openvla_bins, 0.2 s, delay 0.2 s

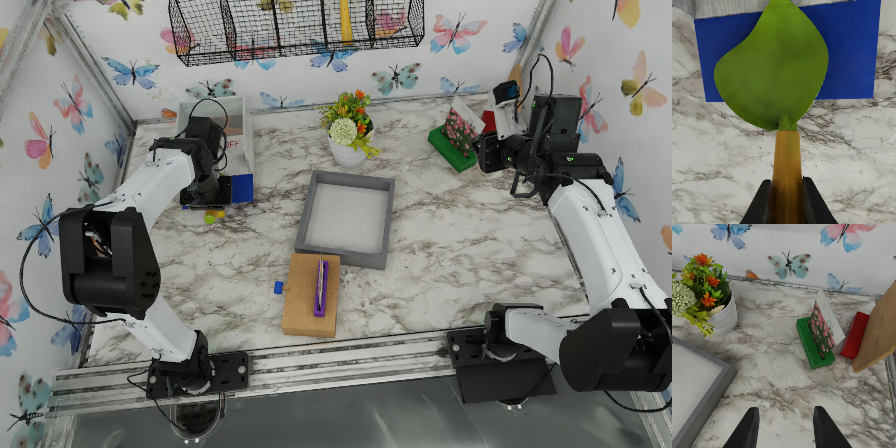R 291 -163 774, -21 -38 90, 96 -24 12, 39. L -278 -45 894, -13 29 95, 99 -1 14, 22. Camera 860, -3 -51 -86

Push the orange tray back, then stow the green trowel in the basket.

128 128 128 128 128 128 108 128 99 100 171 124 132 0
